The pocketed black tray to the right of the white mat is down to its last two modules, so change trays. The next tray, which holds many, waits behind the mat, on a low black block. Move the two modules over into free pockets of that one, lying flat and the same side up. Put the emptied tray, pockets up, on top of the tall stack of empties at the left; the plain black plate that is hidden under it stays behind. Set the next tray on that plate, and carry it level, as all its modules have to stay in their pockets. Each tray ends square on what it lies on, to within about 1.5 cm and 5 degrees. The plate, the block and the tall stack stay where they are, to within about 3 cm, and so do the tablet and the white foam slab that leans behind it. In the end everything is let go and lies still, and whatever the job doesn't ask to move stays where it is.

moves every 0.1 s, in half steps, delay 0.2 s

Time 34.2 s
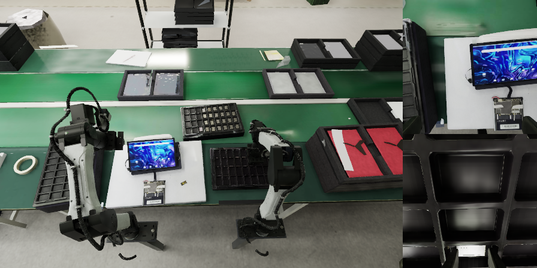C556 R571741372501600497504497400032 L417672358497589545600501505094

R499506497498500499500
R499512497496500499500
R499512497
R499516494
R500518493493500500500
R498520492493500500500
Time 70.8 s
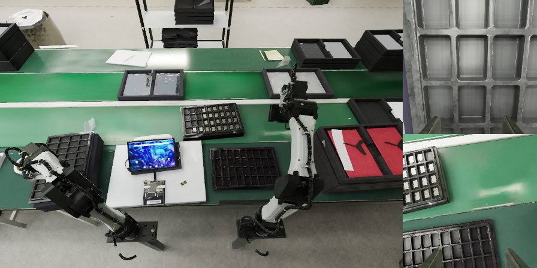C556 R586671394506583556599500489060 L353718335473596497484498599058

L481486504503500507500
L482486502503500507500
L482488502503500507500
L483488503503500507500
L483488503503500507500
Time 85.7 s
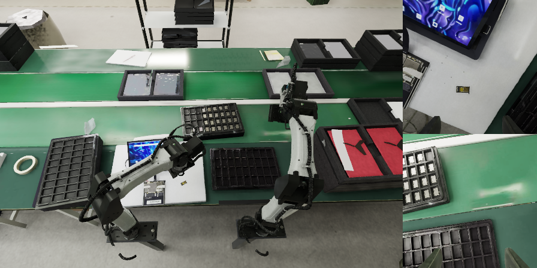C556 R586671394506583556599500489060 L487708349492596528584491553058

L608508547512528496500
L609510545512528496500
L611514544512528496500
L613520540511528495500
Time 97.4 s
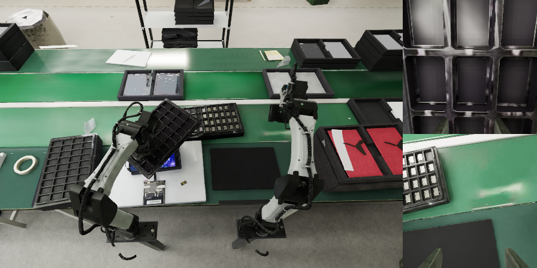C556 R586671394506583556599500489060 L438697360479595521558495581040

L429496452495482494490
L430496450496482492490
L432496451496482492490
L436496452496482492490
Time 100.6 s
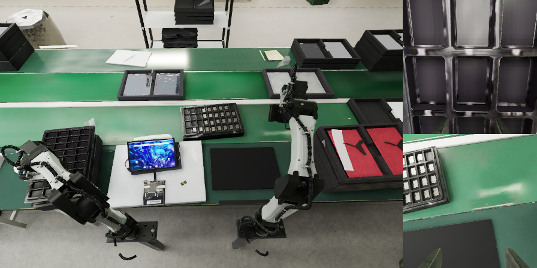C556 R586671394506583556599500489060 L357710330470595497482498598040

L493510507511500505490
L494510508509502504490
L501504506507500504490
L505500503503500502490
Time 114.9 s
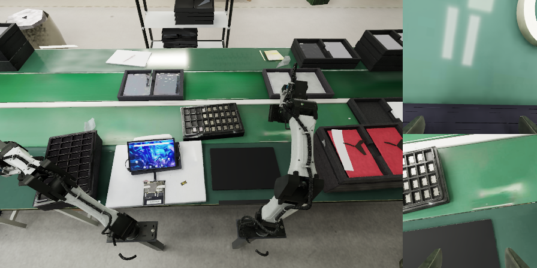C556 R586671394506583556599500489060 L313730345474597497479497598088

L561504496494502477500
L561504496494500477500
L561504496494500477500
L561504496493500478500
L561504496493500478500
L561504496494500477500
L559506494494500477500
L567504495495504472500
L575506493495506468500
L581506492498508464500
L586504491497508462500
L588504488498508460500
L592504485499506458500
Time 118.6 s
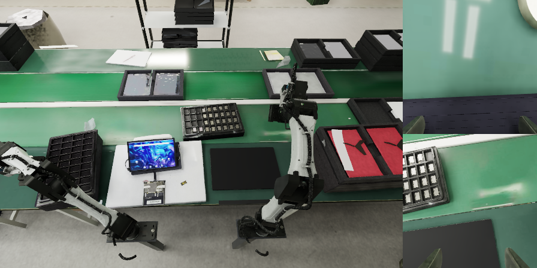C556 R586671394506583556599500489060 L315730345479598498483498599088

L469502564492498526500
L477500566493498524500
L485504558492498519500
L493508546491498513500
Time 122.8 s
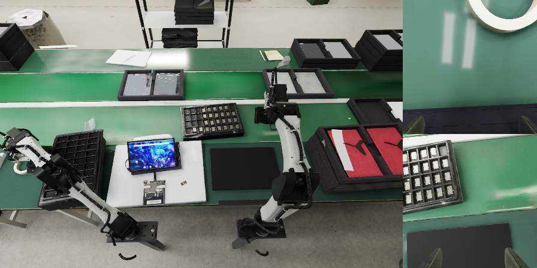C556 R571680399502583556600501495060 L314731359470595496486499599088

R460524531508504498500 L480436465492500519500
R450532534507502500500 L490414454493498517500
R446536541507502500500 L501398442493498514500
R458536537 L502408451492498512500
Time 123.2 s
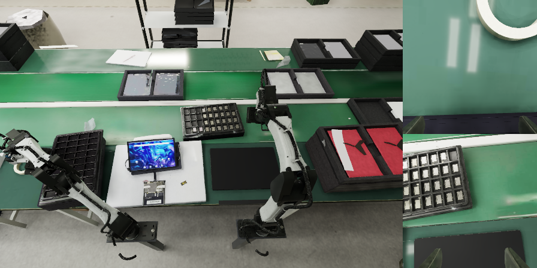C556 R565681402501580559600502495060 L313729355467594493486502599088

R450544538504502498500 L513406441492498509500
R447544539506502499500 L523412434489498505500
R458534534506502499500 L525428442489500502500
R450538534 L529428433493500500500
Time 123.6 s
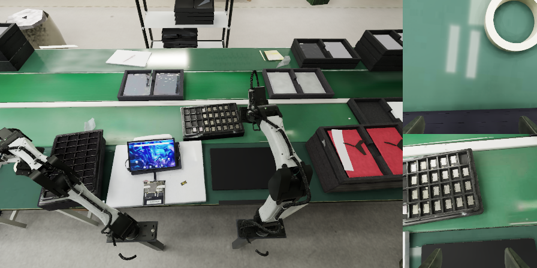C556 R557685405500579561600502497060 L312720351462592494485501599088

R447540539506504499500 L533434426494500498500
R432544543508502498500 L543440416497500493500
R424548545508500498500 L546438415503502492500
R424542548512500501500 L551442418506504492500
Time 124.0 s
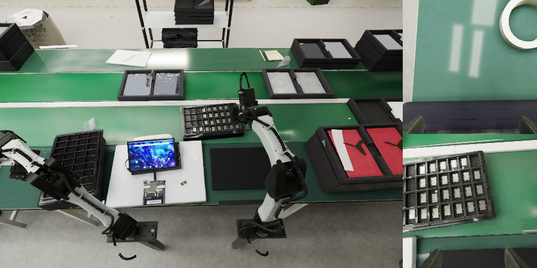C556 R547690410498578563600503500060 L315713342464593491484503599088

R426536551513500502500 L555448419505506489500
R424526555515502503500 L556450422504506491500
R420516557517502504500 L554452421502506489500
R419512559517502504500 L555454419502504489500
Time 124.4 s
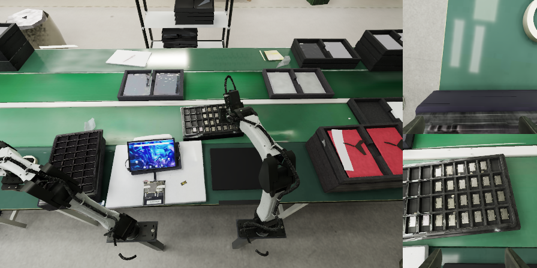C556 R534697414495576565600503504060 L320707329468594494483501599088

R418510556518500505500 L555454419502504489500
R420516554517500504500 L556458425502506489500
R421524553515500503500 L554460431502506489500
R419526551515502503500 L549468449501506491500
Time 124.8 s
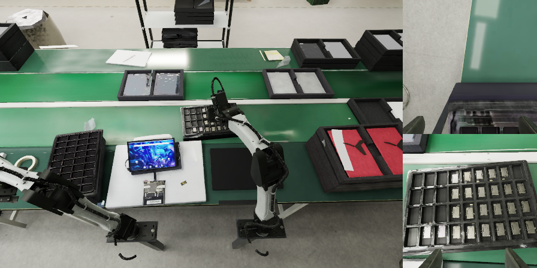C556 R522701420491573567600505507060 L324701316470595494481500598088

R417526550515502503500 L544474464500506493500
R419526549515500503500 L528478483498506496500
R419526549514500505500 L513480495496504502500
R422532546512500503500 L511480495
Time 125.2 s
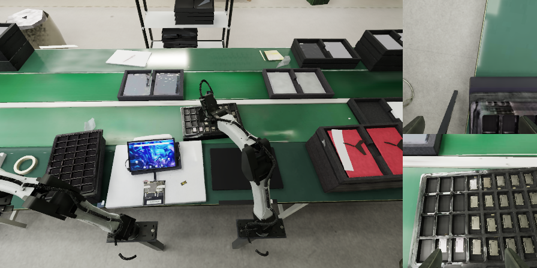C556 R509707426489571569599505511060 L327699309472596495482500598088

R422536546512502503500 L512480496
R430548539509502501500 L514480497
R440554532506502499500 L514480497
R459546525 L514480497
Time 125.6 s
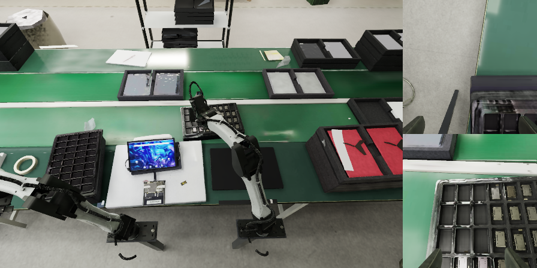C556 R497713431486569571599506514060 L327699309472596495482500598088

R477544520502504497500 L514480497
R487538515502504497500 L514480497
R491538513502504497500 L512480496
R492538512501504496500 L511482495
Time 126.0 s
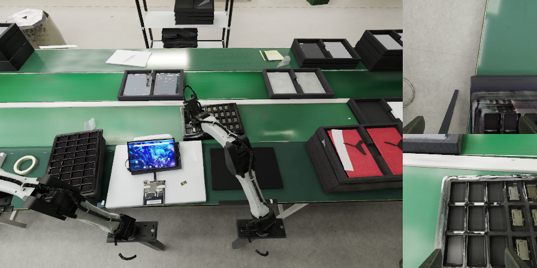C556 R493720433486570570599505514060 L327699309472596495482500598088

R492530512 L508486496
R492528512 L505490496
R493526510 L504494498
R493526510502504497500 L502494497
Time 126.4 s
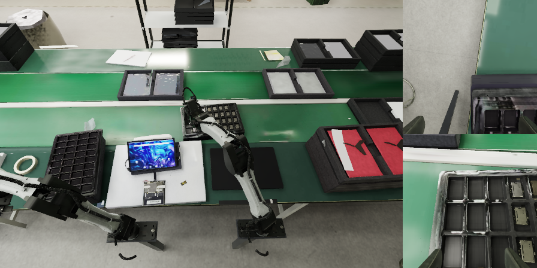C556 R493724433487571569599504514060 L328697309471596495483500599088

R498528506499502497500 L502494497
R503530502496500495500 L502494497
R504526501496500495500 L502494497
R503526499496500495500 L502494497
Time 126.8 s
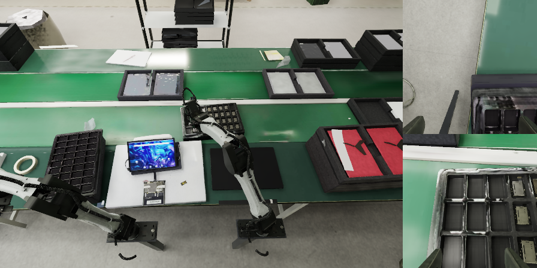C556 R493724433487572569599504514060 L328697309471596495483500599088

R503526499 L502494497
R503526499 L502494497
R503526499 L501494498
R503526499 L501494498
R501526498 L501496498
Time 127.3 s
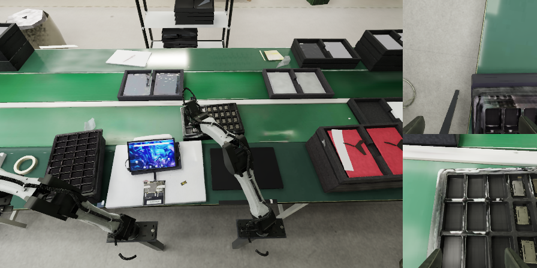C556 R493724433487572569599504514060 L328697309471596495483500599088

R503526499 L499496497
R503526499 L499496497
R503526499 L499496497
R503526499 L499496497
R503526499 L499496497
R503526499 L499496497
R503526499 L499496497
R503526499
R503526499
R503526499
R501522498
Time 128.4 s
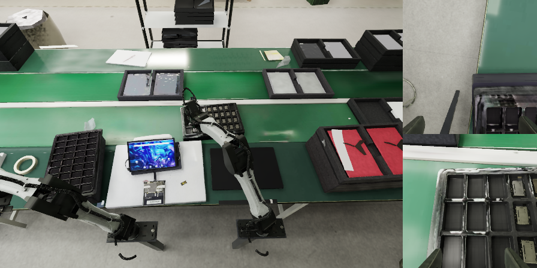C556 R493725433487572569599504514060 L329696309471596494483501599088

R502512501
hold
R501494503
R501494503
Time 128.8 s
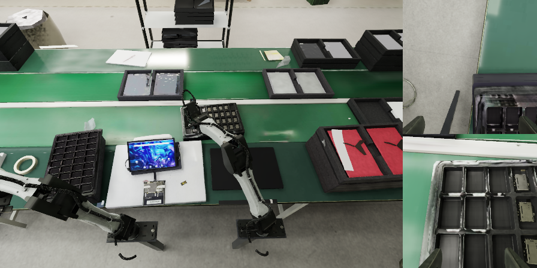C556 R493729433488573567599502514060 L329696309471595494483501599088

R501492503
R501494503
R501494503
R501494503
R503502502
R503512502498502499500
R502518501
R502524501497502498500
R503530499495502497500
R503532499495502497500
R503532499495502497500
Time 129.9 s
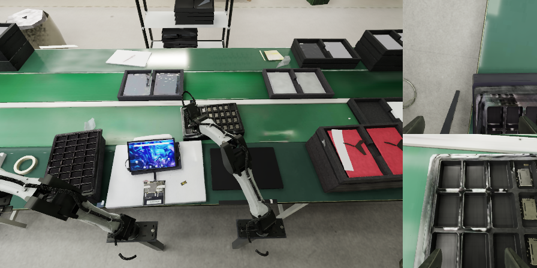C556 R493733432490575565599501514060 L329696309471595494483501599088

R503530499495502497500
R503526499
R504528498496502495500
R505530496496502495500
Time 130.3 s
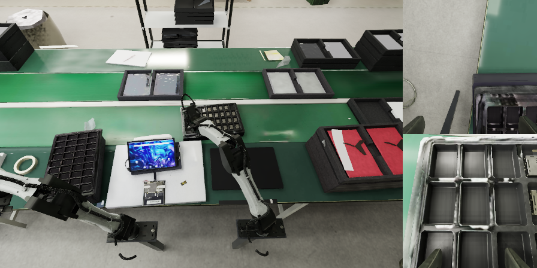C556 R494737432491577564599500514060 L328696309471595494483501599088

R505536496495502494500
R509542494495502494500
R509546494493502493500
R511550491490502493494
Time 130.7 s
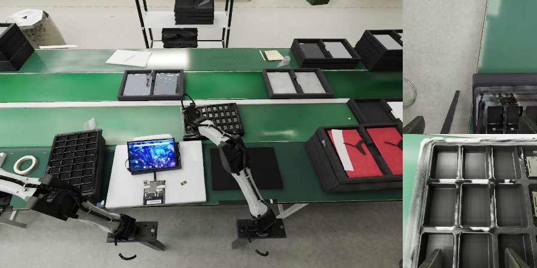C556 R493737433491576564599500514060 L328696309471595494483501599088

R511554491490502493494
R512556489491502492482
R512556486490502490485
R513556485488502492477
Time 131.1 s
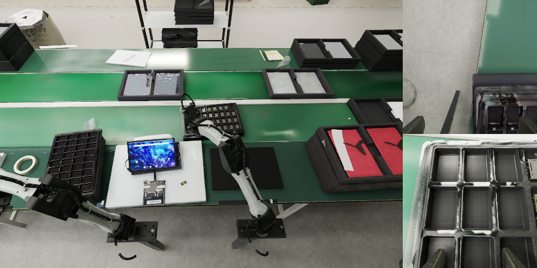C556 R493737433490576565599501514048 L328696309471595494483501599088

R510558482487500491484
R510558482487500491486
R510558482487500491486
R510558482486500493486
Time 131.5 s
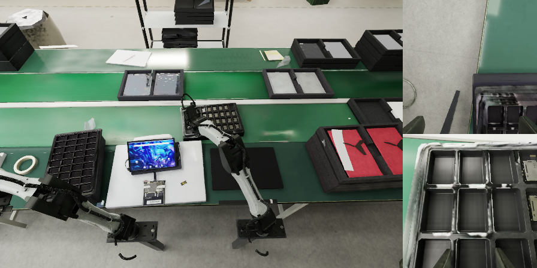C556 R494737434491575565599500513040 L328696309471595494483501599088

R510558482487500491490
R510558482487500491490
R510556482488500492490
R510558482488500492490
R511558481487500491490
R507528486492500494490
R505500489497500498490
R504482491498500499490
R503464492502500501490
R507442490503500502490
R513416487505500503490
R532410474507502504490
R553400458508504506490
R562398448509506504490
R565396455514508505490
R561398460517508507490
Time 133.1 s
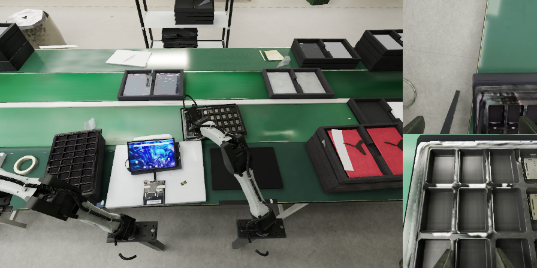C556 R499736425493579561599499513040 L328696309471595494483501599088

R557398459519508508490
R553400458522510507490
R550402459523510509490
R546406457525510510490
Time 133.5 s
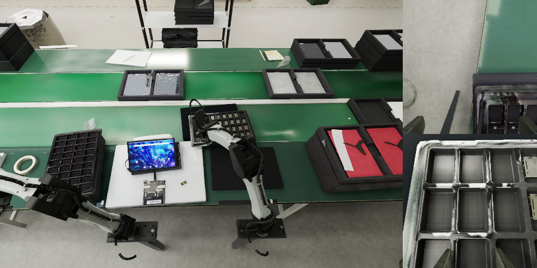C556 R509733414496581558599497511040 L328696309471595494483501599088

R545410455528512509490
R540414452528510509490
R535418452529510507490
R532424449529508507490
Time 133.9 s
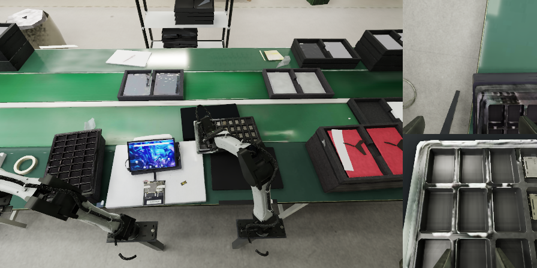C556 R516731402496582557600498509040 L328696309471595494483501599088

R529428447529508507490
R529432447527508506490
R534434450527508506490
R538436451527510506490
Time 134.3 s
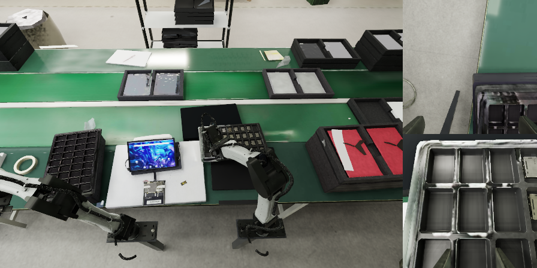C556 R522730390496581558600498509040 L328696309471595494483501599088

R542442449525510505490
R543448447524510504490
R545452444522510503490
R545460444521510502490
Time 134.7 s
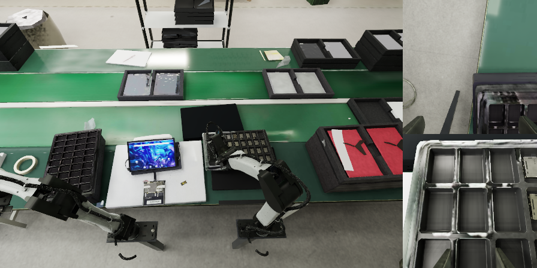C556 R528729378497580559600499507040 L328696309471595494483501599088

R545466444519510501490
R535470463517510500490
R533480469516510501490
R531486473516508501490
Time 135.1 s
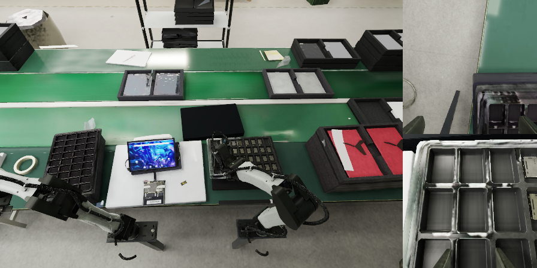C556 R533728368496579561600500506040 L328696309471595494483501599088

R527484478516508501490
R517484492519508501490
R509484504521508502490
R508490506521506502490
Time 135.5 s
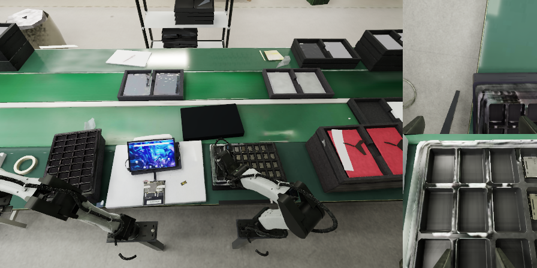C556 R536731363497580560600499505040 L328696309471595494483501599088

R508490506521506502490
R505486511521506502490
R504486512521506502490
R505486513518506502490
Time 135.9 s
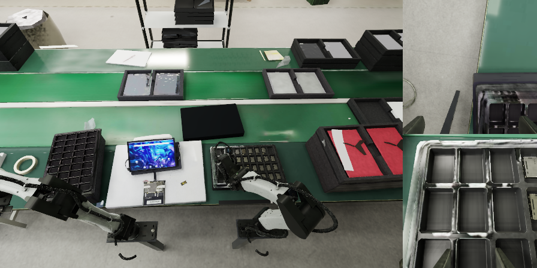C556 R537734361498580561600499505040 L328696309471595494483501599088

R507490512516508501490
R508490510513504499490
R509488508511502498490
R507486507511502498490
